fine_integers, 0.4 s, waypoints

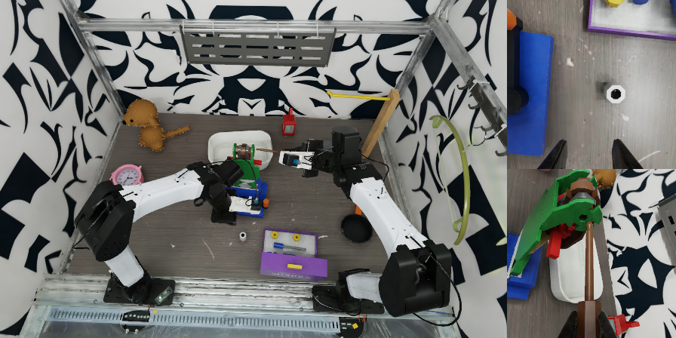R 341 -119 267, 51 76 -41, 71 -9 70, 16. L 214 40 91, -3 -29 -96, -100 3 2, 37. Camera -169 -36 925, 56 2 -82, 4 -100 0
34107,-11901,26733,-15471,-20796,-16751,1581,21378,4025,9149,20212,-20864,2743,3740

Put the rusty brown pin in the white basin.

36919,-12854,25701,-16834,-20307,-14847,0,24922,7749,17614,16017,-17649,7219,3766
